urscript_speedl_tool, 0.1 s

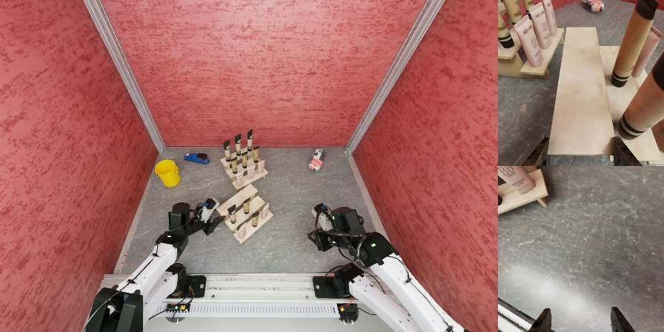R 261 755 279, -34 84 43, 89 14 42, 49. L -115 776 372, 68 42 59, 65 0 -76, 51. Camera 894, 1 78 63, 100 -1 0

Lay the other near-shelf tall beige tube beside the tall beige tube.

speedl(in_tool([0.048, -0.134, 0.015, 0.15, 0.68, -0.26]), a=5) # right
rq_move(120) # right
speedl(in_tool([0.000, 0.000, 0.000, 0.00, 0.00, 0.00]), a=5) # left
rq_move(138) # left
